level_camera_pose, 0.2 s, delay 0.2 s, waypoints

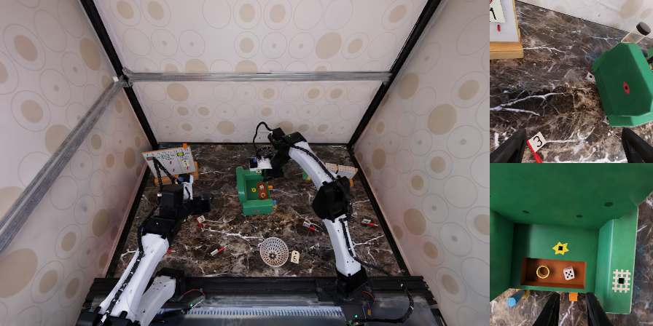R 93 755 543, -43 90 -5, -16 -2 99, 25. L -168 709 409, 31 60 74, 93 -34 -11, 95. Camera 884, 0 77 64, 100 -1 0
R523689386457590495484498599025 L458677352531560574593466489095

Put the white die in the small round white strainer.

R522696385461592492479500598025
